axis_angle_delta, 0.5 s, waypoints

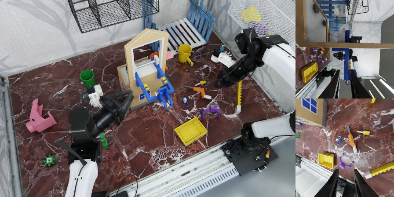R 228 -279 154, 19 35 -92, 21 -93 -31, 35. L 250 90 268, 40 -92 -1, 2 -1 100, 23. Camera -105 181 857, 47 -21 -86, -40 -92 0

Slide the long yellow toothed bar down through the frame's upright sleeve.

right position: -5.2 -6.7 -6.6; rotation: -0.30 0.35 -0.89 38.6; gripper: 3.6
left position: 0.0 0.0 0.1; rotation: 0.12 -0.99 -0.01 0.4; gripper: 2.3
